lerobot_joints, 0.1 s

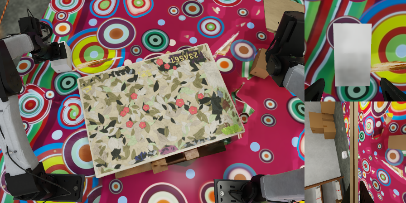R joints -3 97 59 6 31 102, 462 -420 380, 70 -55 -46, -42 20 -88, 11. L joints 14 151 104 -23 0 0, 532 440 106, 34 8 -94, 24 -97 1, 90. Camera 50 -21 938, 32 2 -95, 3 -100 -2
{"right_j1.pos": -2.8, "right_j2.pos": 97.3, "right_j3.pos": 59.1, "right_j4.pos": 5.8, "right_j5.pos": 30.9, "right_j6.pos": 102.0, "right_grip.pos": 12, "left_j1.pos": 13.9, "left_j2.pos": 150.5, "left_j3.pos": 104.5, "left_j4.pos": -23.4, "left_j5.pos": 0.3, "left_j6.pos": 0.1, "left_grip.pos": 98}

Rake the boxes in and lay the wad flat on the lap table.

{"right_j1.pos": -2.7, "right_j2.pos": 99.5, "right_j3.pos": 57.4, "right_j4.pos": 5.4, "right_j5.pos": 33.3, "right_j6.pos": 101.1, "right_grip.pos": 0, "left_j1.pos": 13.9, "left_j2.pos": 150.5, "left_j3.pos": 104.5, "left_j4.pos": -23.4, "left_j5.pos": 0.3, "left_j6.pos": 0.1, "left_grip.pos": 100}
